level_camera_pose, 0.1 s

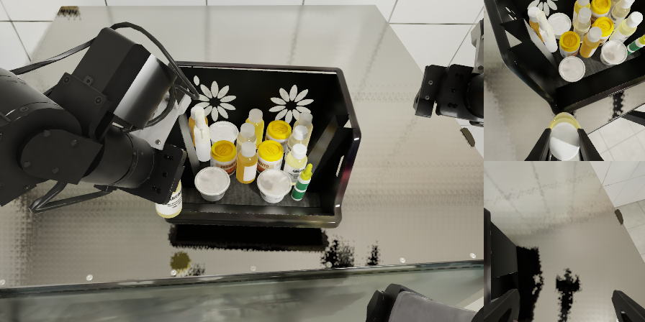R 332 322 392, 14 75 65, 98 1 -22, 91. L -87 370 289, 21 83 52, 93 0 -37, 27. Camera 556, 4 76 64, 100 -5 0
R583580348514575565598501478091 L478593322521583552593500463027

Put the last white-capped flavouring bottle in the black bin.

R583580348514575565598501478092 L490589327530578555588499453000
